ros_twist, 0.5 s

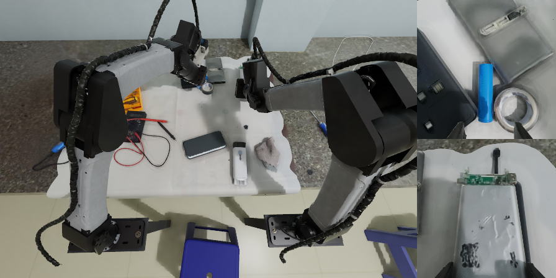R 511 -173 42, 79 -9 -61, -11 -99 0, 61. L 533 21 63, 48 -27 -83, -48 -88 0, 43. Camera 42 -6 552, 42 -1 -91, -2 -100 0

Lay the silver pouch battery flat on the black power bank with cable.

right_twist: {linear: {x: 0.000, y: -0.001, z: 0.000}, angular: {x: 0.00, y: -0.01, z: 0.00}}
right_gripper: {position: 0.054}
left_twist: {linear: {x: 0.000, y: -0.001, z: -0.001}, angular: {x: -0.01, y: 0.00, z: 0.00}}
left_gripper: {position: 0.042}
